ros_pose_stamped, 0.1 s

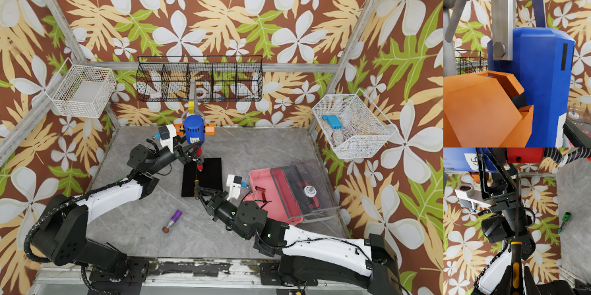R 171 6 302, 62 79 1, 2 -1 -100, 12. L 350 29 352, 49 -82 29, -86 -51 -1, 62. Camera -127 -66 871, 64 1 -77, 2 -100 0
right_pose: {position: {x: 0.1715, y: 0.0055, z: 0.3020}, orientation: {x: -0.668, y: 0.222, z: -0.240, w: 0.669}}
right_gripper: {position: 0.0124}
left_pose: {position: {x: 0.3498, y: 0.0290, z: 0.3522}, orientation: {x: 0.516, y: -0.296, z: 0.700, w: 0.395}}
left_gripper: {position: 0.0619}

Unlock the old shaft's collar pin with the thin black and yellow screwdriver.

right_pose: {position: {x: 0.1719, y: 0.0049, z: 0.3006}, orientation: {x: -0.665, y: 0.226, z: -0.239, w: 0.671}}
right_gripper: {position: 0.0002}
left_pose: {position: {x: 0.3498, y: 0.0290, z: 0.3522}, orientation: {x: 0.516, y: -0.296, z: 0.701, w: 0.394}}
left_gripper: {position: 0.0499}
